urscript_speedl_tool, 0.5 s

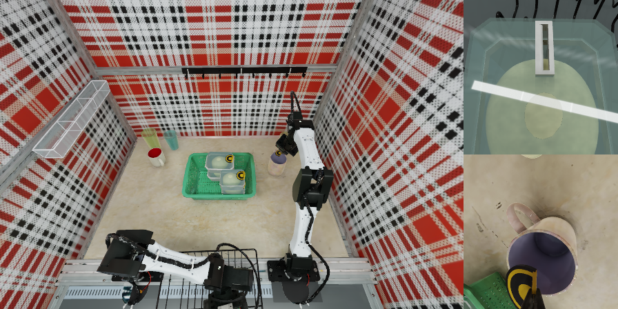R 249 702 609, -7 95 31, 76 26 -60, 2. L -22 823 -26, 12 76 -64, -98 -2 -21, 94. Camera 866, -1 76 65, 100 1 0

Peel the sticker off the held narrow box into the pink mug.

speedl(in_tool([0.000, 0.000, 0.000, 0.00, 0.00, 0.00]), a=5) # right
rq_move(255) # right
speedl(in_tool([-0.001, 0.000, 0.000, 0.01, 0.01, 0.00]), a=5) # left
rq_move(0) # left
